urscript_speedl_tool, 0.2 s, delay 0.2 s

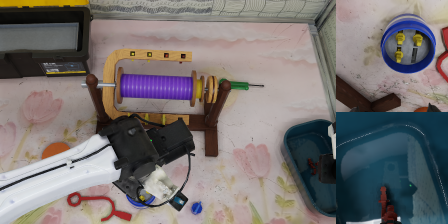R 435 783 231, 1 91 40, 100 0 -3, 5. L -34 699 184, -3 99 14, -62 9 -78, 56. Camera 843, 4 90 43, 100 -4 0

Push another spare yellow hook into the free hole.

speedl(in_tool([0.000, 0.000, 0.000, 0.00, 0.00, 0.00]), a=5) # right
rq_move(255) # right
speedl(in_tool([0.021, 0.003, 0.032, -0.08, -0.13, 0.03]), a=5) # left
rq_move(91) # left
